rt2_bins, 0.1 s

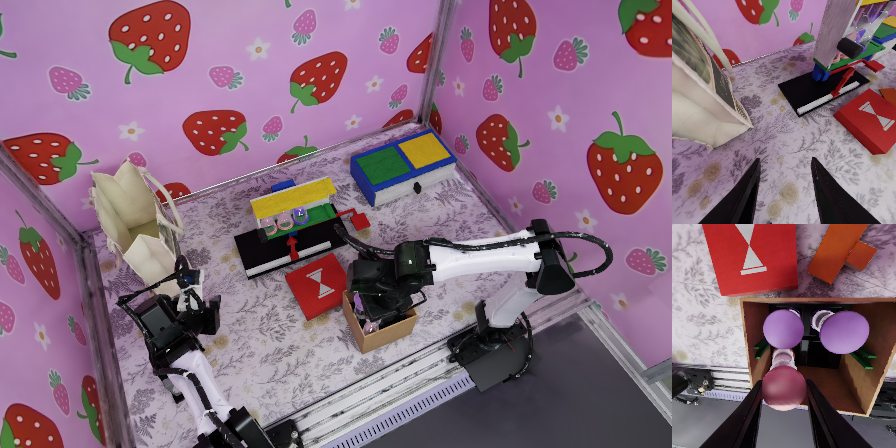R 136 -52 150, 14 15 -98, -3 -99 -16, 42. L 326 287 158, 70 -42 -57, -51 -86 0, 52. Camera -185 196 1096, 50 -24 -83, -43 -90 -1

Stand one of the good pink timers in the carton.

0 128 128 127 128 128 128 170 128 128 128 128 128 128 115
